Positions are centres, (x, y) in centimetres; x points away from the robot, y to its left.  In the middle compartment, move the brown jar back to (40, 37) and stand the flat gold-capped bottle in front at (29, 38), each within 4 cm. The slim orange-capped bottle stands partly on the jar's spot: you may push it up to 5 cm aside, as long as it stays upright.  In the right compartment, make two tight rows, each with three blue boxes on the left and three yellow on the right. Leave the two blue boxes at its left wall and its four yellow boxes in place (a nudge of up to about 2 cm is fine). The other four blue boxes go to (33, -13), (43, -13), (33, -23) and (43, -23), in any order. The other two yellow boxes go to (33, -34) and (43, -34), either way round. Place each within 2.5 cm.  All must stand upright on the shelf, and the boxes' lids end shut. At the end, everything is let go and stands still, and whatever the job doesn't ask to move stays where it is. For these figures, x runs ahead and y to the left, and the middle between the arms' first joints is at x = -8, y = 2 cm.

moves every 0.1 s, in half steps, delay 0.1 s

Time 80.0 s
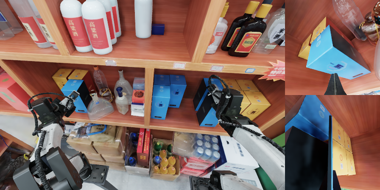C547 R605622358556534576556417496004 L394632367495531595568570481000

R491496511506494501500
R493496511506494501500
R491498507506494501497
R488498505506494501497
R488498505506494501497
R490498505506494501497
R490498505506494501497
R490498505506494501497
R488498505506494501497
R490498505506494501497
R490498505504496502497
R490498505504496502497
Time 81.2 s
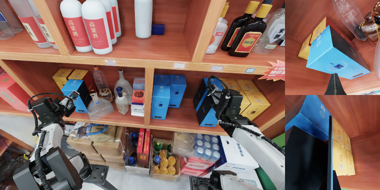C547 R605622358556533576555416497004 L394632367495531595568570481000

R490498505504496502497
R490498505504496502497
R490498505504496502497
R490498505504496502497
R490498505504496502497
R490498505504496504497
R490498505504496504497
R492498505504496504497
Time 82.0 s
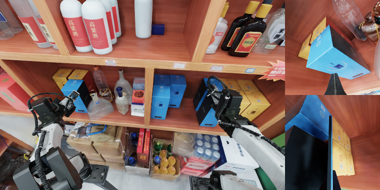C547 R605622358556533576554416496004 L394632367495531595568570481000

R492496503504496504497
R492496503504496504497
R494496503504496504497
R494496503504496504497
R492496503504496504497
R492496503504498504497
R494496503504498504497
R494496503504498504497
R492496505505496506497
R498480504508500501497
R502464504514502499497
R488446503518504496497
R472428503524504496497
R456420498524504496497
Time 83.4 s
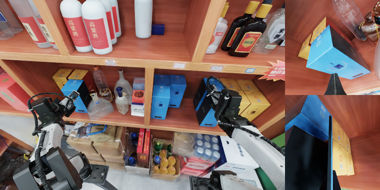C547 R603622358557532576552415496004 L394632367495531595568570481000

R451414497524506498497
R449418493520506500497
R451426489518508502497
R456432484517510504497
R462438482514514503497
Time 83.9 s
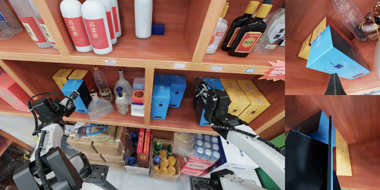C547 R589618358554528579550413498004 L394632367495531595568570481000

R466434485515514505497
R475430490515514505497
R485428491515514505497
R503428492516518502497
R507424491518518502497
